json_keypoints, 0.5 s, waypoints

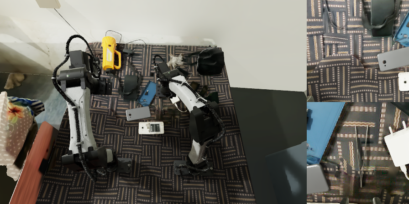R 356 -50 137, 24 2 -97, 4 -100 -1, 24. L 274 250 312, 46 -2 -89, 0 -100 2, 94. Camera -132 13 932, 49 0 -87, 4 -100 2
{"right": {"points": [328.1, -52.1, 253.4, 355.5, -27.8, 137.0, 357.4, -71.8, 136.6]}, "left": {"points": [218.4, 251.8, 418.5, 273.8, 192.8, 313.2, 274.3, 306.8, 311.3]}}

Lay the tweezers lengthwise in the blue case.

{"right": {"points": [342.3, -49.3, 141.4, 361.4, -23.6, 23.3, 363.7, -71.7, 23.0]}, "left": {"points": [218.3, 251.8, 418.6, 273.7, 192.7, 313.3, 274.3, 306.7, 311.4]}}
